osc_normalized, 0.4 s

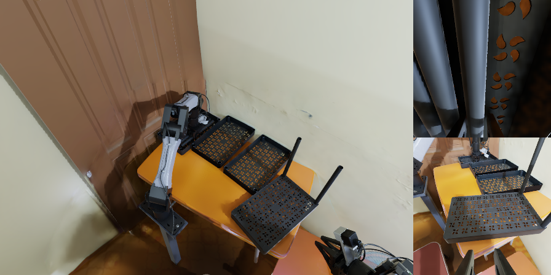R 205 -217 178, 32 88 -35, 94 -35 0, 25. L 415 508 16, -9 -2 -100, -4 -100 2, 24. Camera -221 -104 908, 54 44 -72, 63 -78 0

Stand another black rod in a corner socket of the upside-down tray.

[0.000, 0.000, 0.000, 0.000, 0.000, 0.000, 0.43, 0.002, -0.002, -0.003, -0.005, 0.018, -0.008, 1.00]
